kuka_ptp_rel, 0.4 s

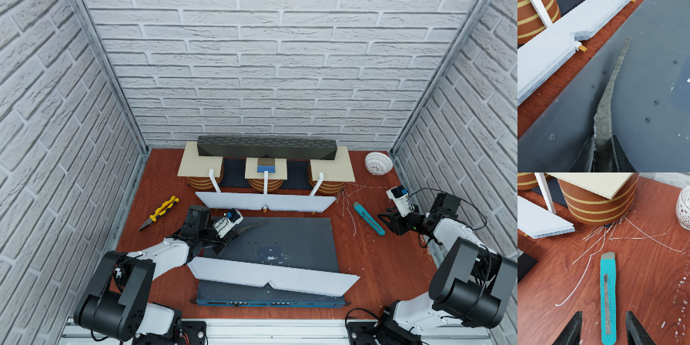R joints -31 88 49 -24 -42 -50, 343 -378 105, 65 39 -66, 50 -86 -2, 41. L joints -15 81 28 5 30 31, 286 139 61, 43 -64 -64, -84 -55 -2, 16. Camera -118 64 890, 63 -1 -78, 0 -100 1

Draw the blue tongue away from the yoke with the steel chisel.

R: GRIP(41.1)
L: PTP_REL {A1 -0.01, A2 0.03, A3 -0.19, A4 0.31, A5 -0.09, A6 -0.09}
L: GRIP(0.0)
